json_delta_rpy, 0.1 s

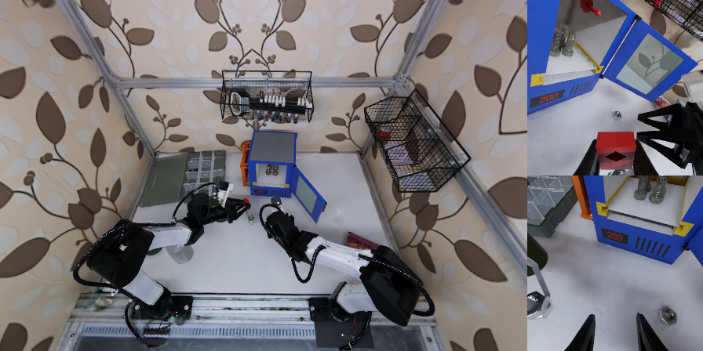R 296 -84 111, 79 25 -56, 29 -96 -2, 37. L 327 25 152, 44 -88 -20, -71 -47 53, 28. Camera -127 -61 895, 63 2 -78, 1 -100 -2

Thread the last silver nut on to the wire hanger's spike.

{"right": {"position": {"x": -0.7, "y": -8.3, "z": -9.0}, "rotation": {"roll": -0.1, "pitch": 0.5, "yaw": -3.3}, "grip": 0.38}, "left": {"position": {"x": -0.1, "y": 0.2, "z": 0.7}, "rotation": {"roll": -0.1, "pitch": 0.0, "yaw": -0.2}, "grip": 0.00}}
